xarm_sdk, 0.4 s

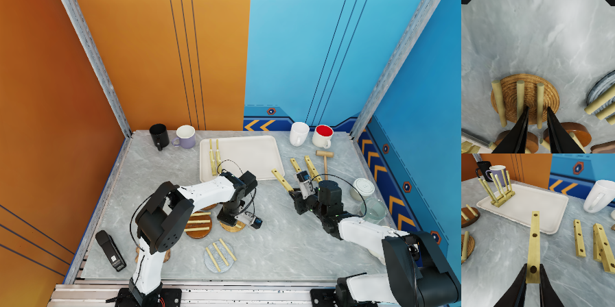R 347 -188 88, 74 42 -52, 49 -87 0, 18. L 261 48 25, 0 0 -100, -90 44 0, 28. Camera -129 51 874, 65 0 -76, 0 -100 0
right.set_servo_cartesian([346.6, -188.3, 88.2, 179.7, -58.6, 29.9])
right.set_gripper_position(161)
left.set_servo_cartesian([260.8, 48.1, 25.1, -180.0, 0.1, -116.1])
left.set_gripper_position(254)

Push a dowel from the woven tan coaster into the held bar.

right.set_servo_cartesian([346.5, -188.3, 88.2, 179.7, -58.5, 29.8])
right.set_gripper_position(0)
left.set_servo_cartesian([258.3, 51.3, 19.3, -180.3, 0.2, -116.0])
left.set_gripper_position(256)
